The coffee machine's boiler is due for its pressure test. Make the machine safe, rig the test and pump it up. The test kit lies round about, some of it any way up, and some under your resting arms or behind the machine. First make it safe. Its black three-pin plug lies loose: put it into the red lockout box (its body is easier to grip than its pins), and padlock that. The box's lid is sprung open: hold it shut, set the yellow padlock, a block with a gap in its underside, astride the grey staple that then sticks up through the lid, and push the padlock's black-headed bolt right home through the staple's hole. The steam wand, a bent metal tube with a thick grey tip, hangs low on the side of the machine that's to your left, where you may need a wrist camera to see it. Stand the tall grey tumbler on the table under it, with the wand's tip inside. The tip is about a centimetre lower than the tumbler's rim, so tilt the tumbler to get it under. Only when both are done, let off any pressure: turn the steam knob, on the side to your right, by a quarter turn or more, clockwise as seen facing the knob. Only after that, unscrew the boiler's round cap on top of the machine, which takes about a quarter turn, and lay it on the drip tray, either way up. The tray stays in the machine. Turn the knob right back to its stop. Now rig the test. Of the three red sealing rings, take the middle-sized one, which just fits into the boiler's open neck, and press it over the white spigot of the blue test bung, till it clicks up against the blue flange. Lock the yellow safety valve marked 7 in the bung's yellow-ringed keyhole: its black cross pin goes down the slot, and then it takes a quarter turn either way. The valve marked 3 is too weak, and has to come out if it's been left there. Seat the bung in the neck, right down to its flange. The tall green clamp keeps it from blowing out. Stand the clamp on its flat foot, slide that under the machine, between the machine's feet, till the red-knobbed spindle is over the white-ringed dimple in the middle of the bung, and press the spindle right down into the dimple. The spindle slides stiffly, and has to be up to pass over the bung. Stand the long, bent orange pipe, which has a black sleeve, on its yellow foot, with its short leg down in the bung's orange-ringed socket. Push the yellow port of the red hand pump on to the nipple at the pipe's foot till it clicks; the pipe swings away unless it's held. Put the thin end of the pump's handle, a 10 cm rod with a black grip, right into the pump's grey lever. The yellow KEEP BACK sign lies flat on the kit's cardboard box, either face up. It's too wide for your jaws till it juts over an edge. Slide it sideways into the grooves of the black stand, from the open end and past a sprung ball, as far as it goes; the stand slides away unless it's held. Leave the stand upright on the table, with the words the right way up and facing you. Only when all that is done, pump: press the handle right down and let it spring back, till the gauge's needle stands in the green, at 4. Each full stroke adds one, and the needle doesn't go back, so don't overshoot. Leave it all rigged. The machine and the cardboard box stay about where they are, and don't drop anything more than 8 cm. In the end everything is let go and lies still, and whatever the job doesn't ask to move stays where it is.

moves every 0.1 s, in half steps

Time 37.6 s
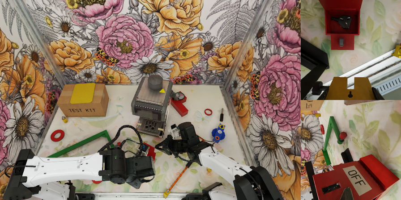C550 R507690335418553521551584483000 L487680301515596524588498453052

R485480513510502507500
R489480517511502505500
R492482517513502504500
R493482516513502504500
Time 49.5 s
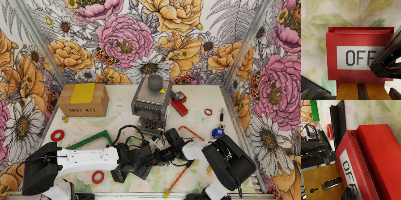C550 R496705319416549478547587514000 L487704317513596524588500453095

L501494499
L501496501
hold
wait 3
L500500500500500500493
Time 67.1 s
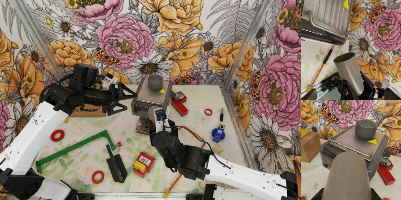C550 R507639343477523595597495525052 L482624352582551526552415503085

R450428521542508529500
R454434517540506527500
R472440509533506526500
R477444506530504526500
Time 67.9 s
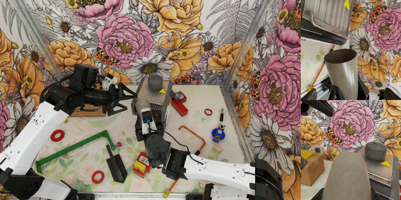C550 R495635347477500597597496523052 L482625352582551526553415503085

R491460497516502521500
R490466499517502519500
R487472499517502517500
R487470499517502517500
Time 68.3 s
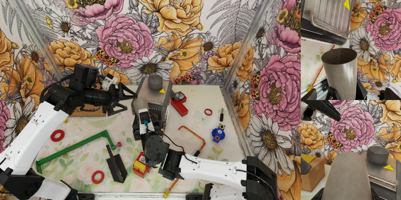C550 R493635348478495597597496522052 L482625352582551526553415503085

R494466497513500518500
R500464494510500518500
R504464493509500517500
R504468493507500515500
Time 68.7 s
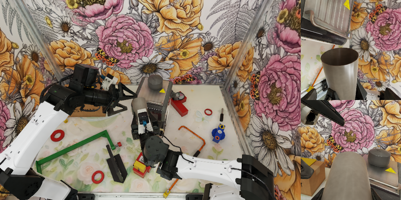C550 R492634348478492597598497522052 L482625352582552526553415503085

R504472493506500514500
R503474494506500514500
R504478496505500513500
R503482497503500508500
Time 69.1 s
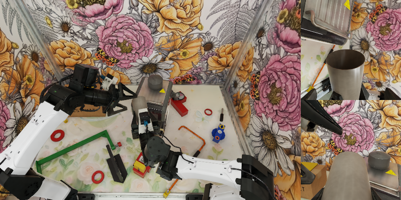C550 R492632348478489597598501522052 L482625352581552526553415503085

R503488497
R501492499
R501494499
R503494500
R503494500
R503494500
R503496500
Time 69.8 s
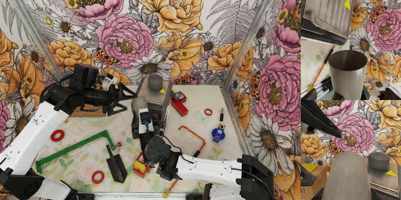C550 R492631347478488597598502522052 L482625352581552526553415503085

R503496500
hold
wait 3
L514508511
L524516518
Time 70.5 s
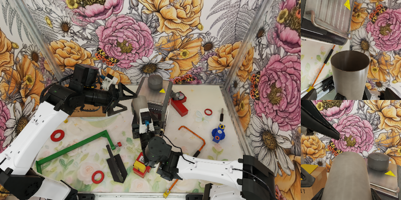C550 R493631347479488597598503522052 L482625352581552526553415503085

L532520522
L537524525
L540522519
L537518516
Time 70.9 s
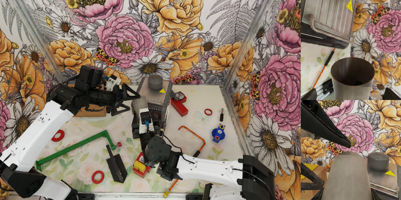C550 R493631347478488597598502522052 L485628354581553526554416504085

L533512515
L531512516
L533514515
L529512514
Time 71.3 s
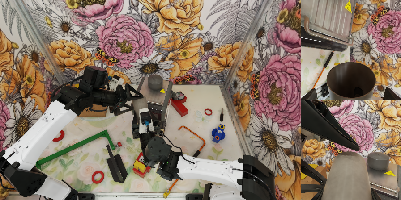C550 R493631347478488597598502522052 L488629356581552527553416503085

L527512512
L526510511
L523508508
L521508507
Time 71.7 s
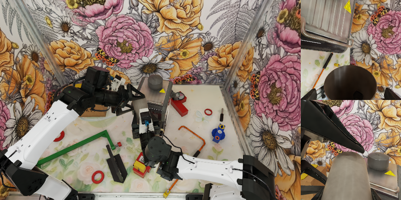C550 R493631347478488597598502522052 L489630356581552527553415503085

L519508507499500499494
L519508507499500499494
L517510505499500499488
L517508505499502499488
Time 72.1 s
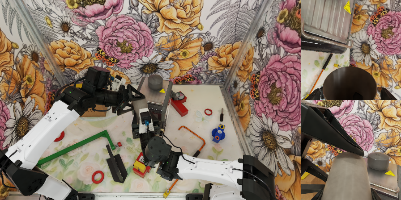C550 R493631347478488597598502522052 L490630356581552527553415503073

L514508505499502499488
L509504505499500499488
L504498501500500497488
L501494499501500499488
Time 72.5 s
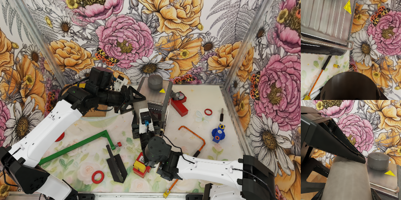C550 R493631347479488597598502522052 L491631357581552527553415504059

L499496499500500500488
L499496499500500500494
L499496499500500500494
L499496499500500500494
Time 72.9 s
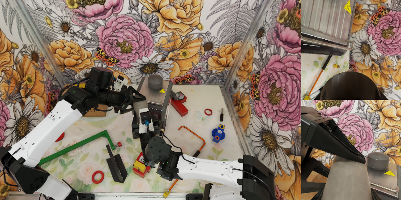C550 R493631347479488597598502522052 L491631357581552527553415504058

L499496499500500500504
L499496499
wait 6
R500500500500500500526
R500500500500500500526
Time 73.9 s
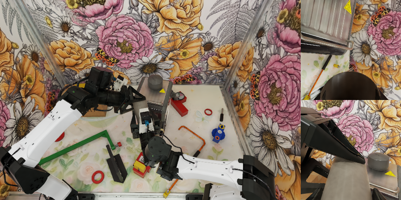C550 R493630347478488597598502522069 L491631357581552527553415504058

R500502500500500500516
R497504500
R497504500
R499506501
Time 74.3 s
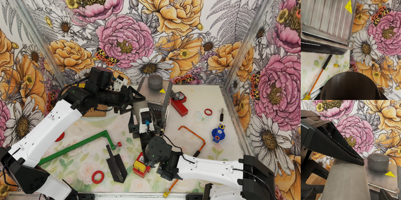C550 R493630347478488597597503522077 L491631357581552527553416505058

R504508479
R508512460
R512514447
R515516462
R514518471500504494500
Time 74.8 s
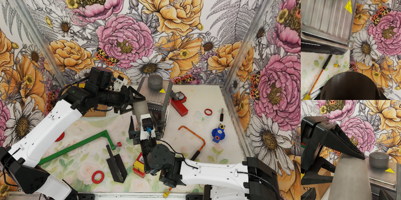C550 R493629340477487596597505524077 L491631357581552527553416505058

R512520476498506493500
R509524473498504493500
R511522474498502493500
R512520479498502493500
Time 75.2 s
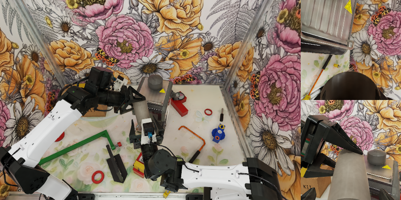C550 R494630337478487597597505523077 L491631357581552527553415504058

R511518480498502493500
R508518480498502493500
R505522480500502492500
R504522484500502492500
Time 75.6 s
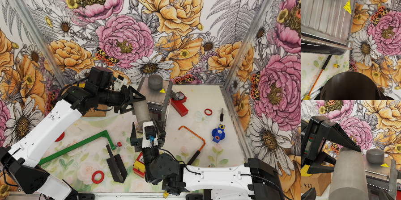C550 R495630334479487597597506522077 L491631357581552527553415504058

R503520491500502492500
R501518496500502492500
R500518497500500492500
R500520497498500490500
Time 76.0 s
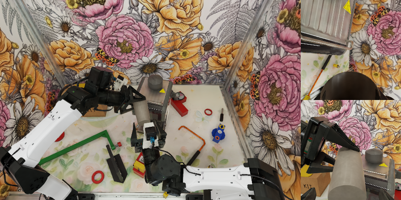C550 R496630333480487597598506521077 L491631357581552527553415504058

R498520496498500490500
R498518496500500492500
R499514499498500493500
R500508500
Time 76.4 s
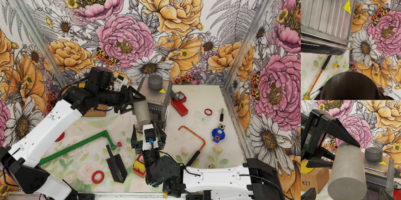C550 R496632333479488597598503521077 L491631357581552527553415504058

hold
hold
hold
hold
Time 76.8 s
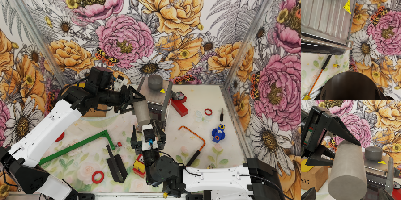C550 R496633333479488597598501521077 L491631357581552527553415504058

hold
hold
hold
R521506501500490503495 L493484502504502498500
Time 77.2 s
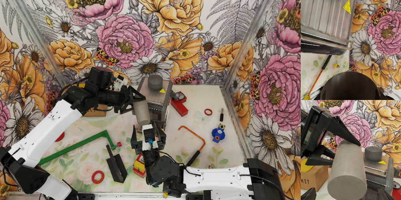C550 R496633333479488597598501521077 L491631357581552527553415504058

R542514499500480500495 L489468503510504498500
R553520517499472499490 L470474508523510497500
R546520536498470496490 L451496517534514496500
R529528547497468492490 L440520520540516496500
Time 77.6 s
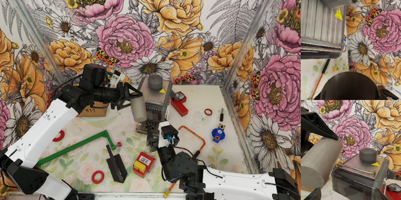C550 R507632335473486595596505528065 L489627359583547529550414495058

R514542546497462486490 L441520513545520496500
R506546539497458486490 L448512511551524493500
R504540534495458487490 L451510511555526492500
R499534530496458490490 L452522512554526493500
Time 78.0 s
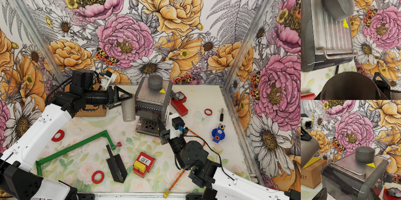C550 R515635345461488591592501539049 L477632363587539531547416472058

R499530527496458493490 L456532514552526495500
R502532527496458493494 L459544514551526496500
R503532525496458493500 L461552515551524496500
R502526524497458494500 L464560515548522496500
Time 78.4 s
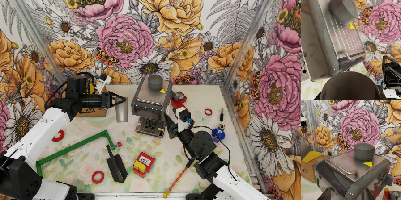C550 R521639352451491586587500550041 L470641367590531530543424451058

R500526523498458496500 L468566516545520496500
R492520511499464499500 L479554513535518498500
R493514510501466499500 L482564516531516499500
R499510513503468500500 L481572517531516499500
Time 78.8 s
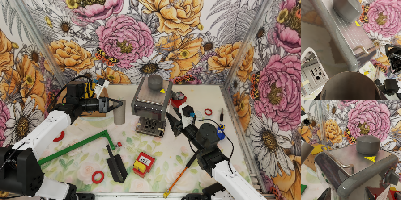C550 R522644356439497579579500561041 L466649370593525528538433436058

R509502517507472501500 L475582517528514499500
R513502524507472501500 L475590517527514501500
R510500524508470500500 L478590517528514502500
R513496527510468501500 L480592515528514502500
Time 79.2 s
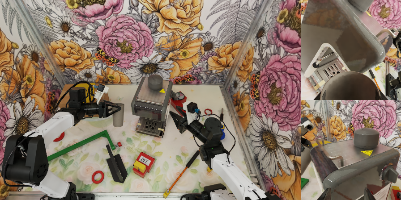C550 R527649362432500574574503568041 L462662374594523526535442426058

R506484514513474501500 L486568506521512501500
R509480520516472501500 L492570506518512504500
R516486529514468500500 L496574504519512507500
R523492536513472498500 L497576503514512505500
